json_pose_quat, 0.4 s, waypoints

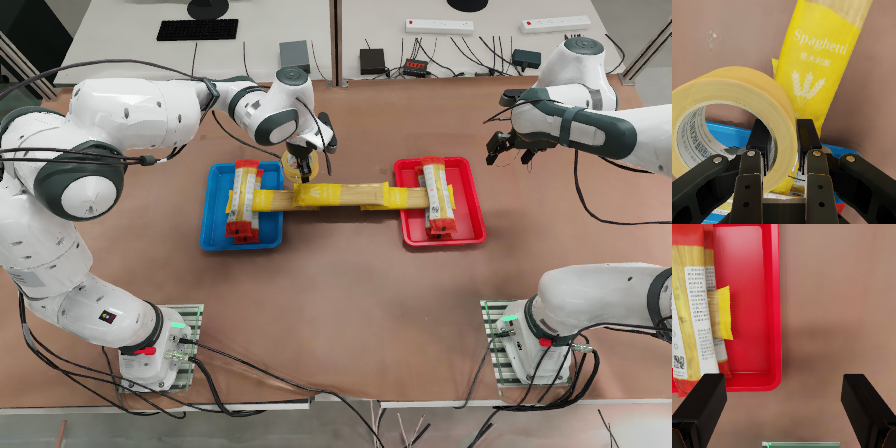R 402 -465 245, 0 0 -100, 0 -100 0, 82. L 435 109 166, -2 3 -100, -97 -25 1, 22. Camera -184 5 1073, 44 1 -90, -2 -100 -2
{"right": {"position": [0.402, -0.465, 0.245], "rotation": [0.001, -1.000, -0.001, -0.001], "gripper": 0.082}, "left": {"position": [0.435, 0.109, 0.166], "rotation": [0.005, -0.790, 0.613, 0.014], "gripper": 0.022}}

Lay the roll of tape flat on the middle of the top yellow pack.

{"right": {"rotation": [0.001, -1.000, -0.002, -0.002], "gripper": 0.083}, "left": {"position": [0.383, 0.010, 0.165], "rotation": [0.002, -0.790, 0.613, 0.000], "gripper": 0.000}}
